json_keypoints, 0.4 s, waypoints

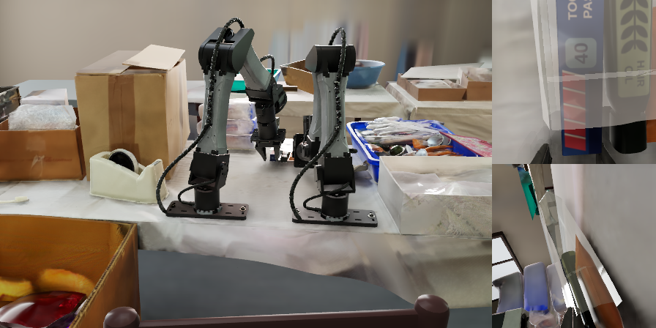R 373 -63 38, 90 28 -34, -36 3 -93, 1. L 351 19 23, 27 -10 -96, -14 -99 6, 36. Camera -990 -52 517, 93 10 -36, 11 -99 0
{"right": {"points": [264.7, -95.8, 78.7, 376.6, -63.0, 48.3, 369.1, -62.4, 28.6]}, "left": {"points": [319.6, 30.6, 137.6, 347.4, -9.0, 24.3, 355.4, 46.2, 20.8]}}

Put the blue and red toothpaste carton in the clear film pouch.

{"right": {"points": [289.0, -97.8, 131.3, 391.3, -64.1, 77.4, 380.3, -63.2, 60.8]}, "left": {"points": [235.0, 68.3, 191.8, 288.2, 14.7, 91.1, 303.8, 88.6, 88.4]}}
